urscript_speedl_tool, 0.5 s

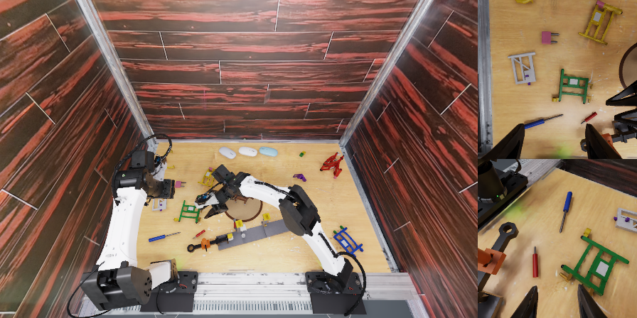R -142 814 358, -70 60 -37, -50 -5 86, 43. L -281 677 380, 1 92 38, 100 -1 0, 59. Camera 911, 0 78 62, 100 0 0

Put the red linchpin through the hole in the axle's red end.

speedl(in_tool([-0.058, -0.035, 0.046, 0.11, 0.00, 0.06]), a=5) # right
rq_move(144) # right
speedl(in_tool([0.000, 0.000, 0.000, 0.00, 0.00, 0.00]), a=5) # left
rq_move(94) # left
